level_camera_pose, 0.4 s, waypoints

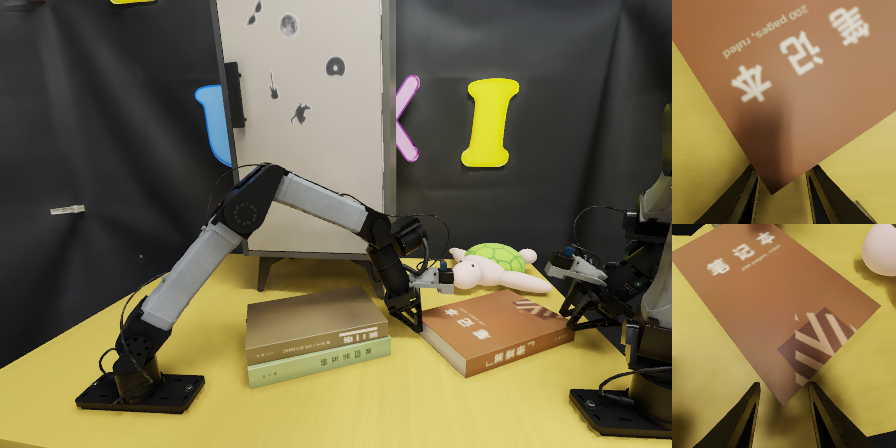R 448 367 557, -60 77 23, 38 2 92, 51. L 156 389 603, 42 90 -13, -22 -4 -98, 45. Camera 414, -1 26 97, 100 5 0
R612592389440577523538502592051 L539597401542590487478496402045

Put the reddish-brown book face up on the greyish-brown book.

R612591389440577523538502592044 L540596401542590487478496403044
